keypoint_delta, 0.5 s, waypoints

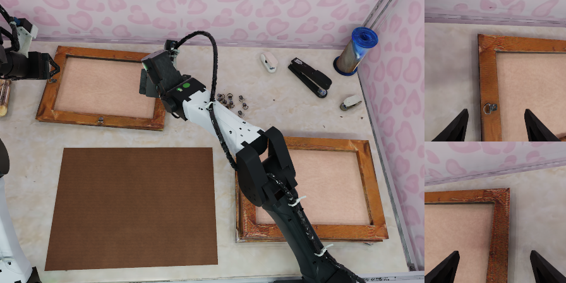R -68 797 570, -19 69 70, 98 21 6, 86. L -387 789 580, 28 81 51, 96 -27 -11, 68. Camera 863, 8 90 43, 100 -9 0

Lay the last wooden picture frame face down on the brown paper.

R501497499504500500495500500 L500511503497503498505501496
